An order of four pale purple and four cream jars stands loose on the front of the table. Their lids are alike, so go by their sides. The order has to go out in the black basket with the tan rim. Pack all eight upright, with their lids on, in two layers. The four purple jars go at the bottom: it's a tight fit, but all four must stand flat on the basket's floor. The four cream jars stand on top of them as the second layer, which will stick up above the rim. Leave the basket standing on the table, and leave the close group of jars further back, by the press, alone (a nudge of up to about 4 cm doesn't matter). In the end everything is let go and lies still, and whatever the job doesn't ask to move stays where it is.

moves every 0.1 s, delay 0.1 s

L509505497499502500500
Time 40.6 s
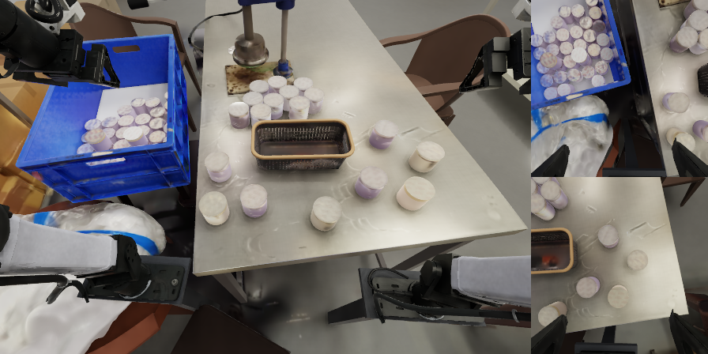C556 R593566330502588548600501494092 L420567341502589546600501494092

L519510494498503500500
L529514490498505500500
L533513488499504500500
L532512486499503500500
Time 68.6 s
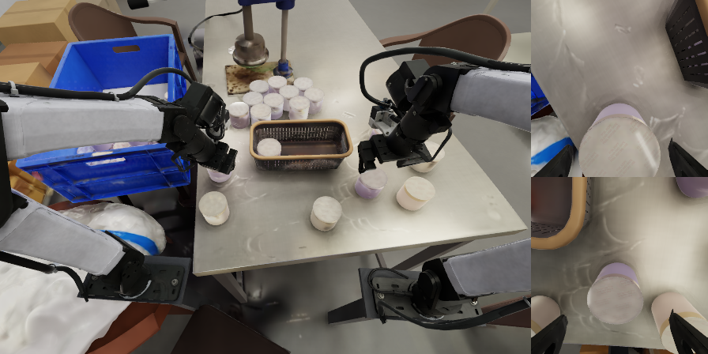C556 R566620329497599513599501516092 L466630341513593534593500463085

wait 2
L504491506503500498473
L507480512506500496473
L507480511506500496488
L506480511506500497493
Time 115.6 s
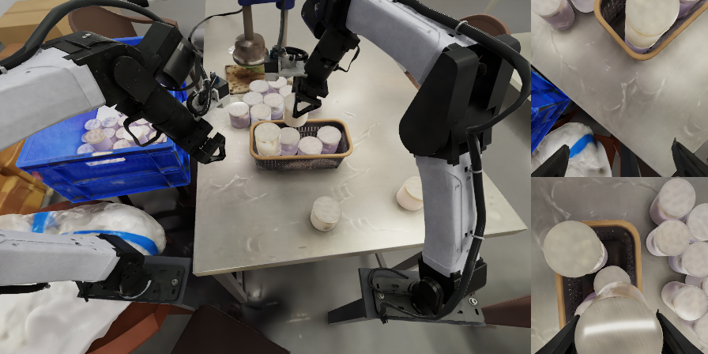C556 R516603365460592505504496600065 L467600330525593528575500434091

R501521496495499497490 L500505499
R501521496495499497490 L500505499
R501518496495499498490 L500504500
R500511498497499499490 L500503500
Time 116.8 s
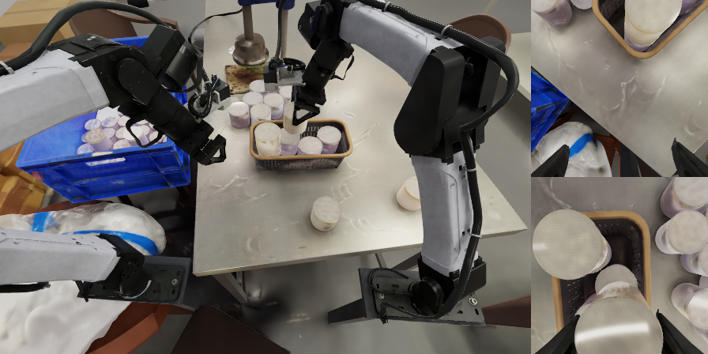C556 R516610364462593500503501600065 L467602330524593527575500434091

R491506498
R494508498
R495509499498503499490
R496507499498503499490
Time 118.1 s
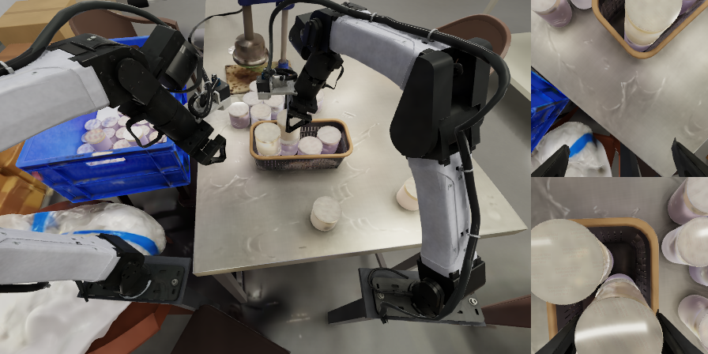C556 R512615363462593500502501600068 L467602330524593527575500434091

R501488500503501501512
R501478499504501502500
R501467499507500503500
R501458499509500504500
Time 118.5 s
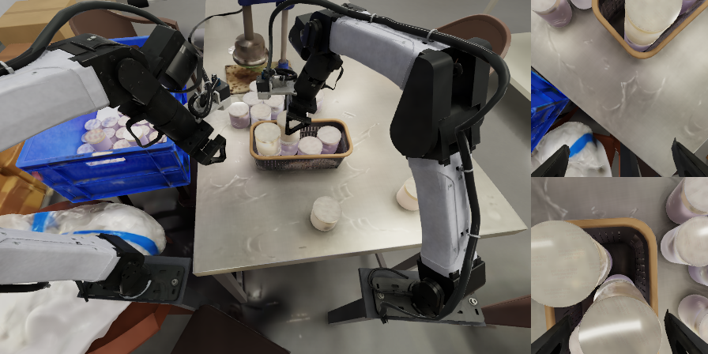C556 R512615364462592501504501600083 L467602330524593527575500434091

R506458485508506502500
R512464472505511499500
R511474473502511498500
R512481472501513497509
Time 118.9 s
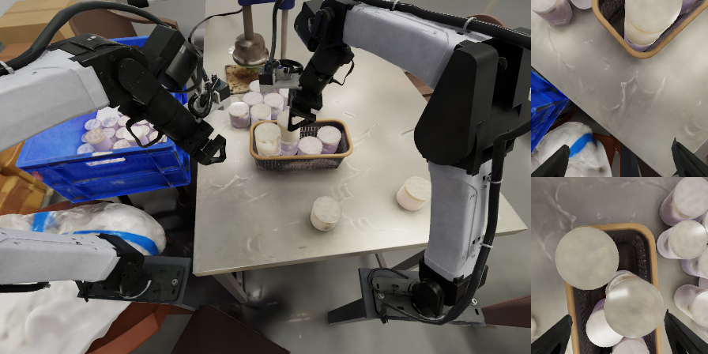C556 R513606358461592507509496600083 L467602330524593527575500434091

R515489469500515496509
R516491468499515496500
R516487468501516497500
R517488466501518496500
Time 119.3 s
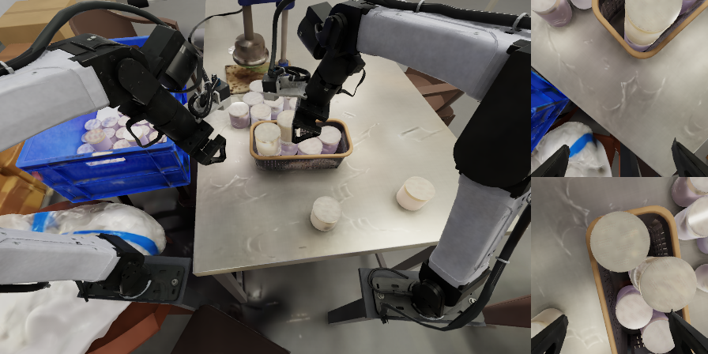C556 R517605348466594509521498598091 L467602330524593527575500434091

R516490469500517496500
R516491469500518497500
R518494467499519497500
R516494469499517497500
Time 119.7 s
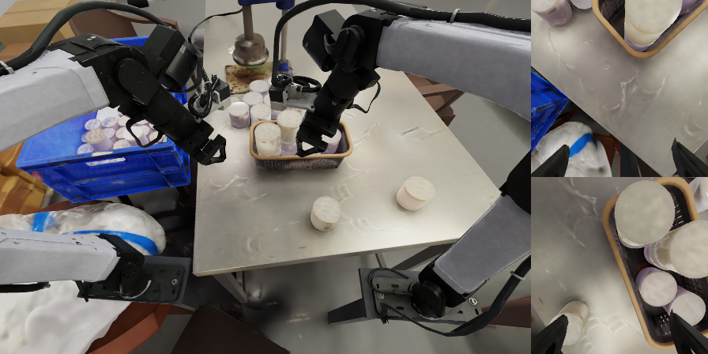C556 R522604334472595511538500593091 L467602330524593527575500434091

R516495469500517497500
R518499466499518497500
R517500470499517497500
R516503471499518497500
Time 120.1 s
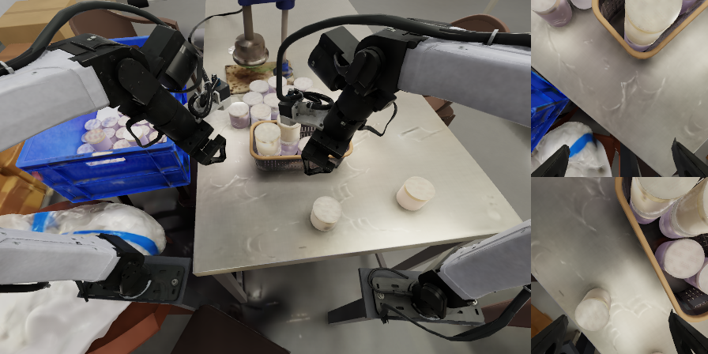C556 R526604322476596512551502586091 L467602330524593527575500434091

R517509469498519497500
R516510472498517497500
R512514481499517498500
R509517488500516498500
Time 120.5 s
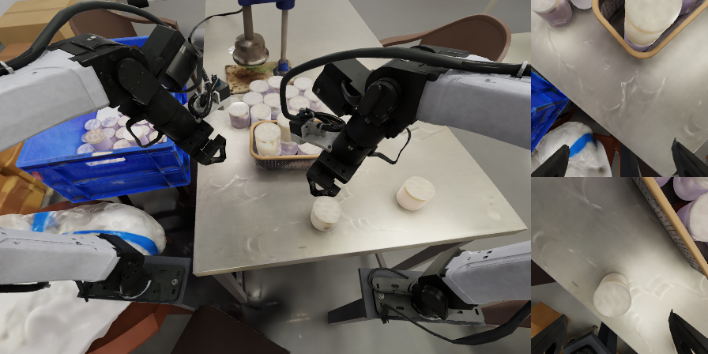C556 R529608313480597511562504578091 L467602330524593527575500434091

R509519490499515498500
R508512493500511498500
R507509496501507498500
R505507498502504497500
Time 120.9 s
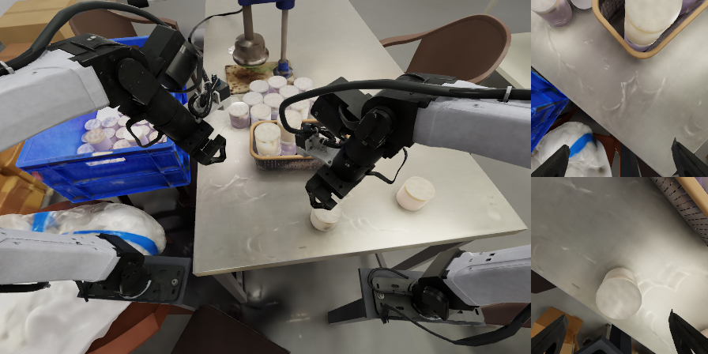C556 R531615309484598510572505569091 L467602330524593527575500434091

R505508498502502496500
R505507498502501496500
R506507499501501496500
R506508499501501496500
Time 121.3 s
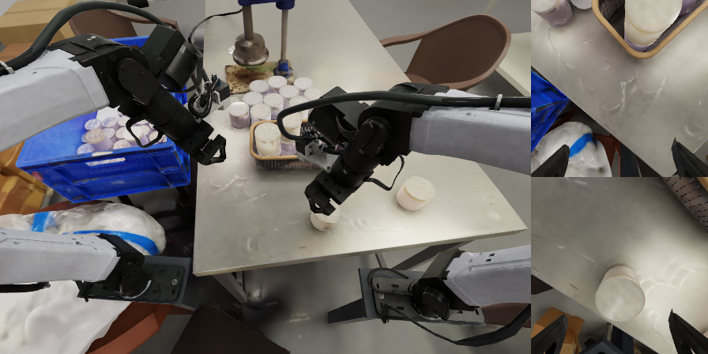C556 R532618308487599510573503568091 L467602330524593527575500434091

R505509499501501496500
R505509498500500496500
R504507500500500496500
R504504501501500497500
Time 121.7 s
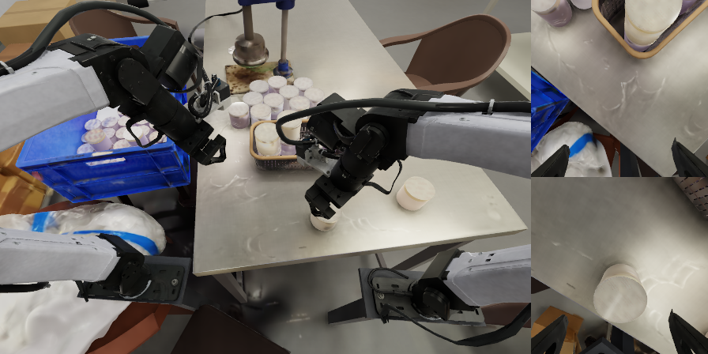C556 R532620307488599509573503568091 L467602330524593527575500434091

R503502502
R503502502
R503502501
R503502501
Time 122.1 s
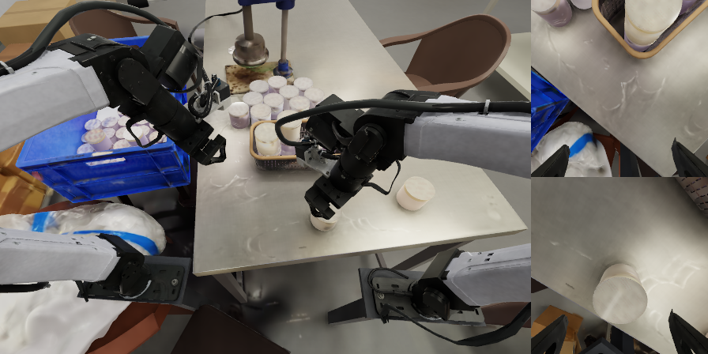C556 R532620307489599509573502568091 L467602330524593527575500434091

R503501501
R502500501
hold
hold
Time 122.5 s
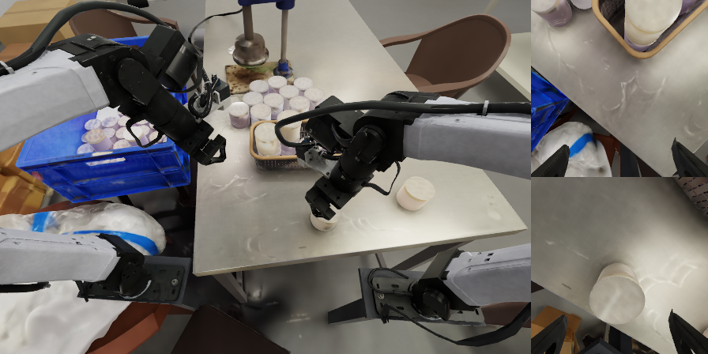C556 R533620307490599510573500568091 L467602330524593527575500434091

hold
hold
R501509497499500500500
R501517495
R502518493498500499500
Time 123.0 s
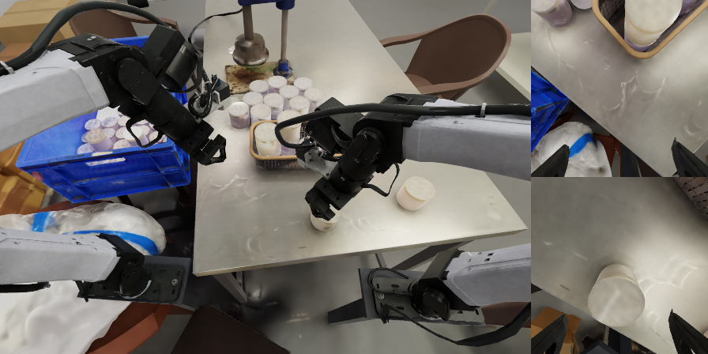C556 R533623307490599510573500568091 L467602330524593527575500434091

R501516495
R500514498
R500514498
R501512498
